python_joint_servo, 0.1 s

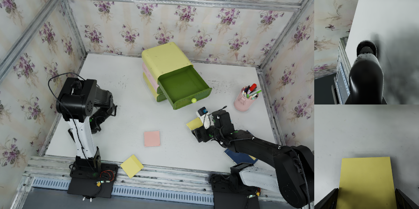R joints 26 69 19 0 -7 -7, 244 -160 43, 53 40 -75, 59 -81 -2, 77. L joints -1 111 48 -65 -44 -56, 159 419 31, -43 71 -56, 40 -41 -82, 24. Camera -196 28 875, 56 3 -83, 9 -100 2
right.servo_j([0.457, 1.197, 0.327, 0.000, -0.126, -0.114])
right.gripper.move(0.077)
left.servo_j([-0.013, 1.935, 0.835, -1.141, -0.774, -0.978])
left.gripper.move(0.024)

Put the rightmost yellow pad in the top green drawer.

right.servo_j([0.445, 1.163, 0.349, -0.015, -0.140, -0.130])
right.gripper.move(0.036)
left.servo_j([-0.033, 1.967, 0.872, -1.208, -0.740, -1.030])
left.gripper.move(0.041)
